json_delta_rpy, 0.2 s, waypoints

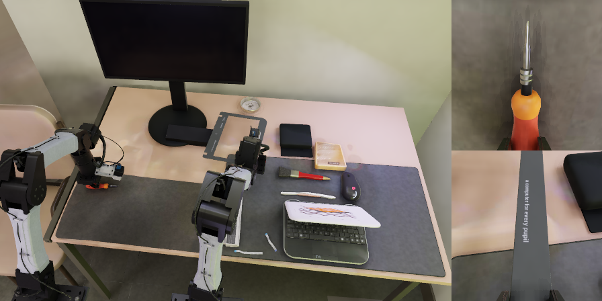R 500 -346 85, 79 -15 -60, -16 -99 3, 30. L 385 201 27, -1 -1 -100, -99 -11 1, 19. Camera -288 -311 1076, 63 5 -77, 7 -100 0

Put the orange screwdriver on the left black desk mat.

{"right": {"position": {"x": 44.4, "y": -8.9, "z": 27.0}, "rotation": {"roll": -0.2, "pitch": -4.0, "yaw": 1.3}, "grip": 0.00}, "left": {"position": {"x": -4.6, "y": -4.6, "z": -3.0}, "rotation": {"roll": -1.9, "pitch": 0.7, "yaw": 0.5}, "grip": 0.00}}
